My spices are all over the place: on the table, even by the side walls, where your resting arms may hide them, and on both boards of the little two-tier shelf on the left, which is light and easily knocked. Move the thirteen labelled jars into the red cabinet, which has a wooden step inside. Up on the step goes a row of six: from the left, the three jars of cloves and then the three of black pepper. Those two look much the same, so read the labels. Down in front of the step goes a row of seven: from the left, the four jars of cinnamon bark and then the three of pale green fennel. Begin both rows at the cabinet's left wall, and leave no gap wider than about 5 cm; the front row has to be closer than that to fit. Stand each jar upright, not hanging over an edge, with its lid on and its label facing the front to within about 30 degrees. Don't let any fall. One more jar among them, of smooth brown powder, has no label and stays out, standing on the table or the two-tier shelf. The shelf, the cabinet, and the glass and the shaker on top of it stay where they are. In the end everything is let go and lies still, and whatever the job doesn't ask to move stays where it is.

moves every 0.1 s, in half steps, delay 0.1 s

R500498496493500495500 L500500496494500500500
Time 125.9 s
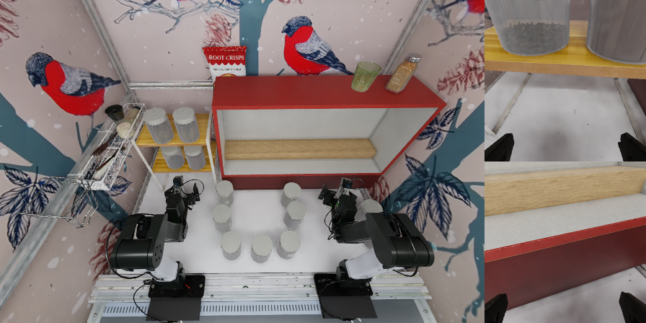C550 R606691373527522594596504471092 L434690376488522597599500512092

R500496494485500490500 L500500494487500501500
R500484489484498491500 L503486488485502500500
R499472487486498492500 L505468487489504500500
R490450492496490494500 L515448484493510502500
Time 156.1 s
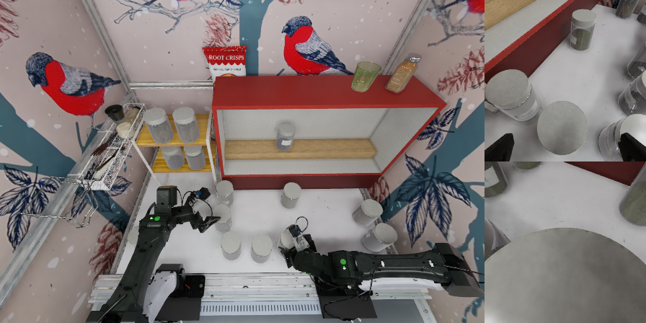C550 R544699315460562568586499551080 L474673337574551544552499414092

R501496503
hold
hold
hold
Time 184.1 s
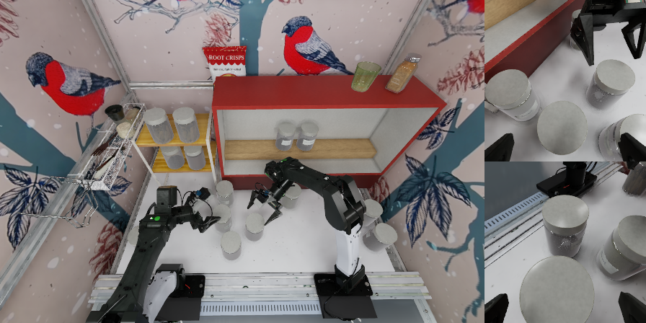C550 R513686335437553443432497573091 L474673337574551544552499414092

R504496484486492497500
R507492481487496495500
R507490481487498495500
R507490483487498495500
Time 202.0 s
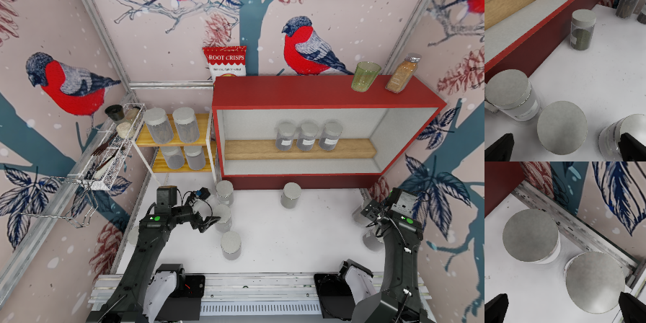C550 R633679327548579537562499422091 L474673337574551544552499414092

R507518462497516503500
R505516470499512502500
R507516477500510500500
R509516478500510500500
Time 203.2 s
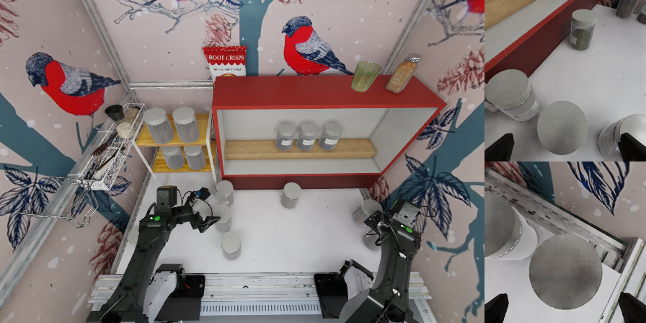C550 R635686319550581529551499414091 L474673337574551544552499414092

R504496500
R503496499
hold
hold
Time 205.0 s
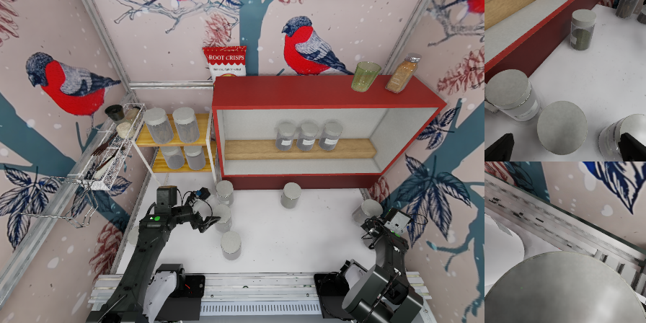C550 R641704321553580529549500413091 L474673337574551544552499414092

R502512507
R502498507500496500500
R502496507
R500496506
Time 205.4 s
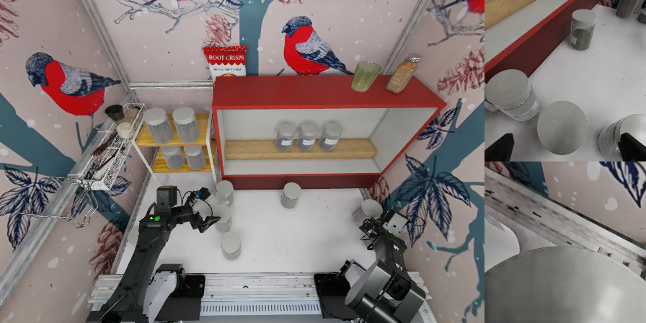C550 R641706321552580529549499413091 L474673337574551544552499414092

R500496506500496500494
R500496506500496500494
R500496506500496500488
R500496506500496500488
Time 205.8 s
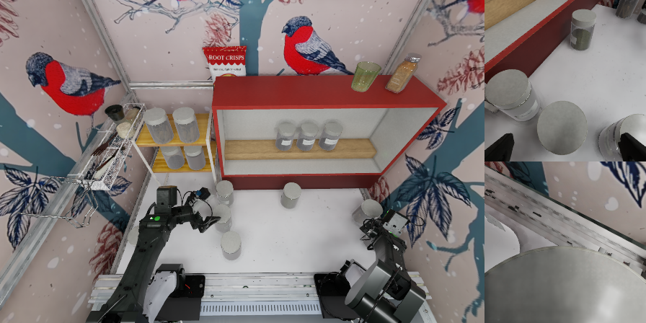C550 R641706321552580529550499413082 L474673337574551544552499414092

R502496505500498500488
R502494505500498500488
R501494503502498501494
R501496503503500499494
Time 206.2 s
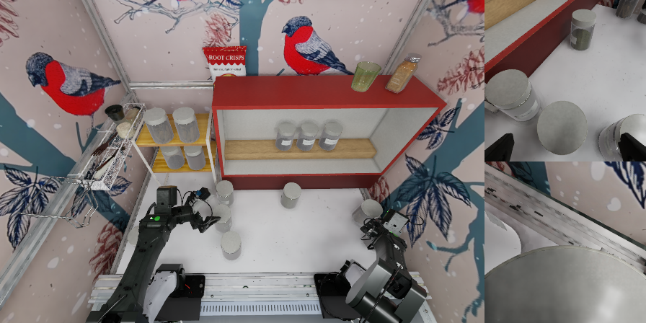C550 R641706322551581530551499414080 L474673337574551544552499414092

R504478501503502499494
R506460502503502497504
R502450501
R497454497500500500500
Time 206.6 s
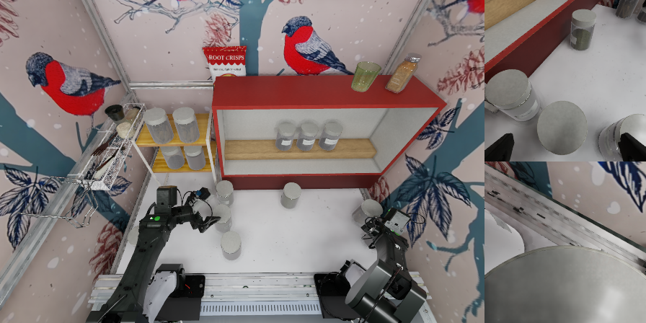C550 R642701323552579531551500414080 L474673337574551544552499414092

R493476491
R491494490496500505500
R493504491
R496502494
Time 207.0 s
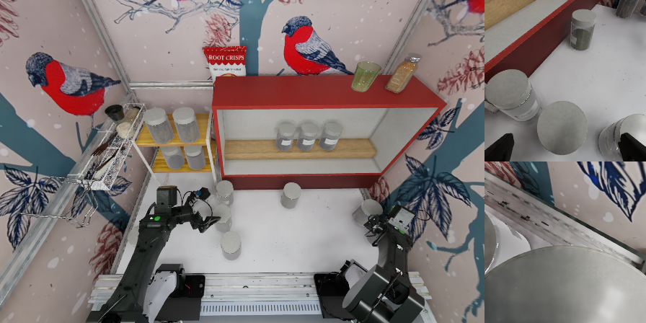C550 R641698322551580531552500414080 L474673337574551544552499414092

R500500496
hold
hold
hold
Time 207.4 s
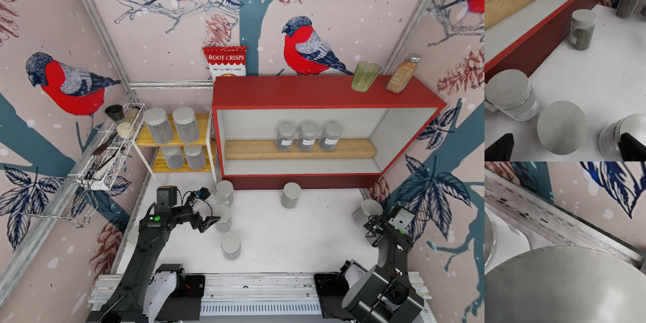C550 R641698322551581530551500414080 L474673337574551544552499414092

hold
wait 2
R475494499497486501500
R451488500494472504500
R430492502496460505500
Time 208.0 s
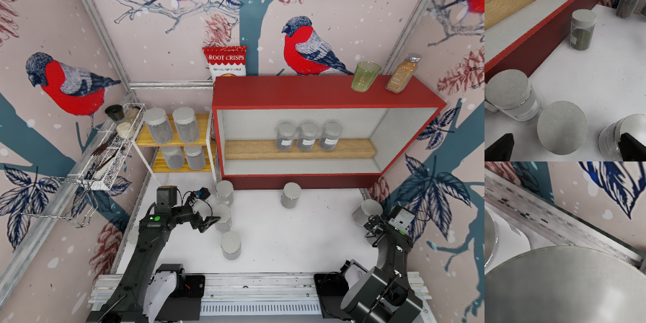C550 R639697321550580532554500416080 L474673337574551544552499414092

R420504507495454507500
R420512518495450507500
R420520522493448506500
R424520530494446504500
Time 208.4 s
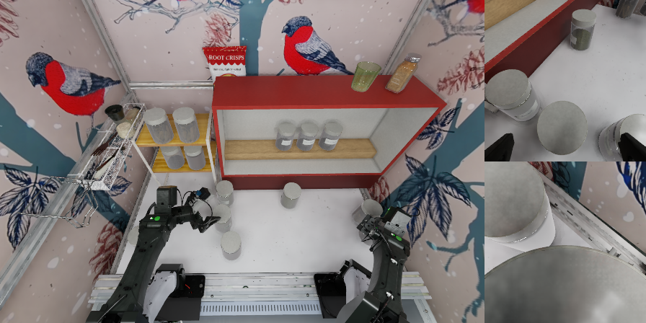C550 R629694324542579544572500431080 L474673337574551544552499414092

R428516536497446503500
R436500552503446499500
R444486564508446497500
R447482574508444497500
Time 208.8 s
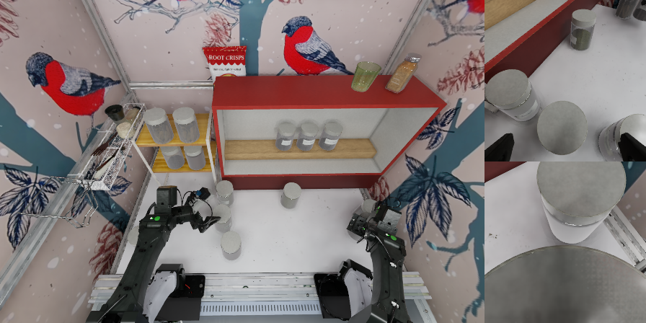C550 R621695329531580552586500450080 L474673337574551544552499414092

R448478583510444496500
R448476587512442496500
R449474590514442497500
R453478587512442496500
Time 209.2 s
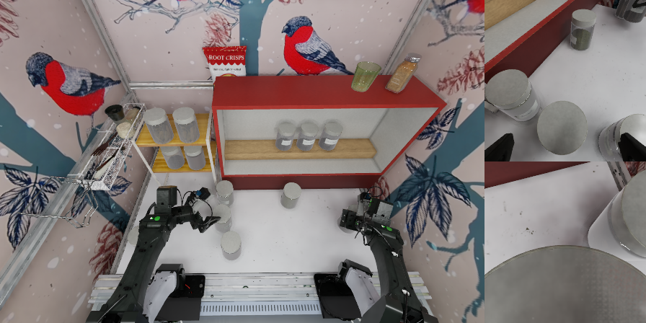C550 R613696338515581557597500475080 L474673337574551544552499414092

R454478589512442496500
R454480589512442498500
R454484589511442500500
R455488587511440500500
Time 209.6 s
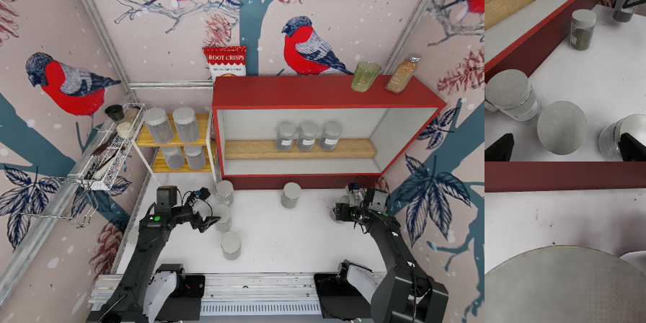C550 R607696350497581559600501504080 L474673337574551544552499414092

R453492585511440500500
R452498582510440502500
R452500582509442504500
R455506581507446505500
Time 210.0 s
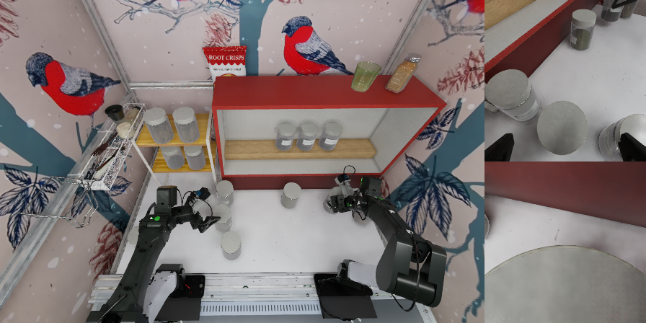C550 R603697361484581556596501526080 L474673337574551544552499414092

R457510575507450505500
R462506554505462504500
R467512541504470506500
R470514533504474506500
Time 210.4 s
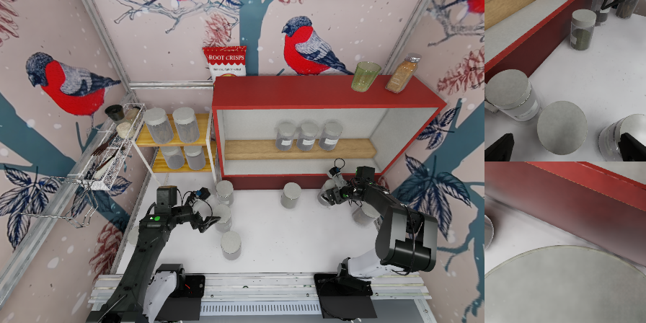C550 R600699372472581552589501546080 L474673337574551544552499414092

R472518532504478506500
R475516525504482506500
R479514515504488506500
R485510511502490505500
